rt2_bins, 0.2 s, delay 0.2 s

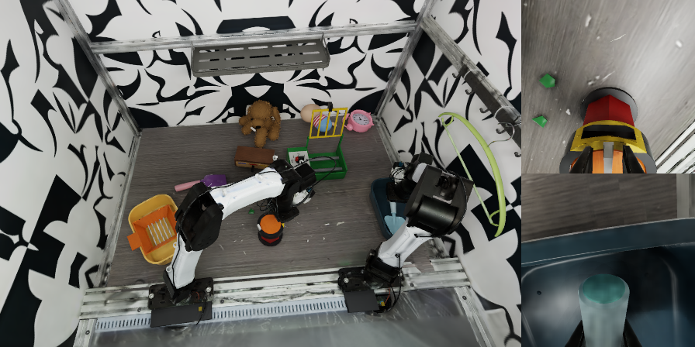R 270 -468 29, 19 -4 -98, -17 -99 1, 23. L 195 -30 114, 0 0 -100, -91 -42 0, 21. Camera -181 50 940, 56 -3 -83, -8 -100 -2

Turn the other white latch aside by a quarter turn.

0 128 128 128 128 128 128 255 128 128 128 128 128 128 226
